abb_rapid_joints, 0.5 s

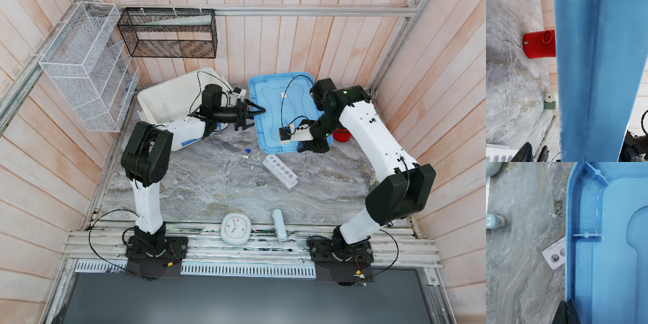R joints 19 89 90 -82 -19 -80, 263 -161 210, 3 35 -94, 99 15 9, 1. L joints -25 113 76 21 56 -71, 413 -37 198, 14 -97 -17, -4 -18 98, 51. Camera -193 0 880, 52 3 -86, 2 -100 -1
T_ROB_R: MoveAbsJ [18.5,88.7,89.5,-82.0,-18.7,-79.5], vmax, fine, tool0;
T_ROB_R: g_MoveTo 1.4;
T_ROB_L: MoveAbsJ [-24.7,113.5,75.6,20.6,55.8,-71.2], vmax, fine, tool0;
T_ROB_L: g_MoveTo 51.1;

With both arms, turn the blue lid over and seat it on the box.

T_ROB_R: MoveAbsJ [18.4,88.5,89.7,-81.7,-18.6,-79.5], vmax, fine, tool0;
T_ROB_R: g_MoveTo 0.0;
T_ROB_L: MoveAbsJ [-24.8,113.8,75.2,21.6,54.9,-71.8], vmax, fine, tool0;
T_ROB_L: g_MoveTo 0.0;
